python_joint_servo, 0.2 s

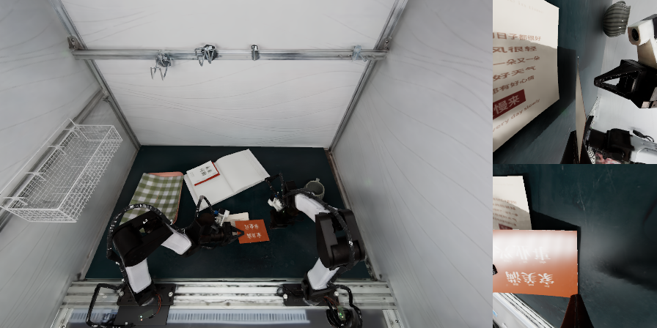R joints 10 96 55 -50 -28 -2, 249 -175 47, -10 46 -88, 19 -86 -47, 0. L joints -47 107 28 54 28 -77, 218 -42 50, 20 -90 -39, 9 -38 92, 0. Camera -106 -63 915, 63 0 -78, 0 -100 0
right.servo_j([0.168, 1.678, 0.959, -0.872, -0.490, -0.042])
right.gripper.move(0.000)
left.servo_j([-0.817, 1.868, 0.483, 0.935, 0.487, -1.340])
left.gripper.move(0.000)

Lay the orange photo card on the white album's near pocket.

right.servo_j([0.168, 1.678, 0.958, -0.869, -0.490, -0.041])
left.servo_j([-0.813, 1.848, 0.486, 0.901, 0.490, -1.336])
